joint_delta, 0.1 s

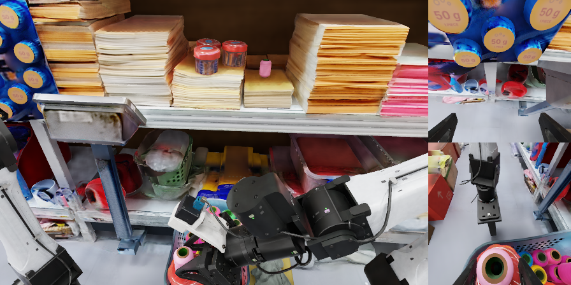R joints 92 68 38 -2 8 4, 12 59 -93, 11 84 -54, 99 -13 1, 48. L joints 64 91 94 -61 50 47, 278 577 40, 83 -4 -56, -1 -100 6, 94. Camera -246 -4 305, 84 5 -53, 5 -100 -2

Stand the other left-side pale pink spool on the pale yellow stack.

R499501500496498500499 L500500500500500500501
